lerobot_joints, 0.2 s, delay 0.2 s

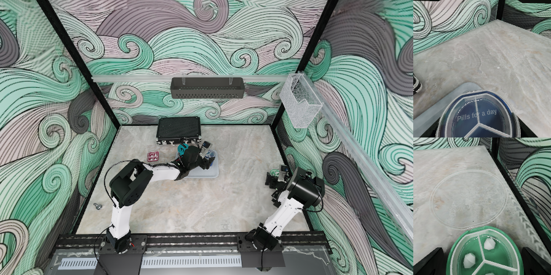R joints -39 114 21 64 -28 -14, 334 -474 12, 89 -13 -43, -14 -99 -1, 91. L joints -42 119 69 23 0 0, 417 -81 102, 65 -61 -45, -68 -73 0, 73. Camera -122 -56 898, 64 -2 -77, -1 -100 1
{"right_j1.pos": -39.1, "right_j2.pos": 114.4, "right_j3.pos": 20.6, "right_j4.pos": 63.9, "right_j5.pos": -27.5, "right_j6.pos": -14.5, "right_grip.pos": 98, "left_j1.pos": -42.3, "left_j2.pos": 118.7, "left_j3.pos": 68.9, "left_j4.pos": 23.0, "left_j5.pos": 0.4, "left_j6.pos": 0.4, "left_grip.pos": 79}

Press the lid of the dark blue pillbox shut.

{"right_j1.pos": -39.1, "right_j2.pos": 114.4, "right_j3.pos": 20.6, "right_j4.pos": 64.0, "right_j5.pos": -27.8, "right_j6.pos": -14.5, "right_grip.pos": 71, "left_j1.pos": -42.3, "left_j2.pos": 118.8, "left_j3.pos": 68.8, "left_j4.pos": 23.0, "left_j5.pos": 0.4, "left_j6.pos": 0.4, "left_grip.pos": 95}
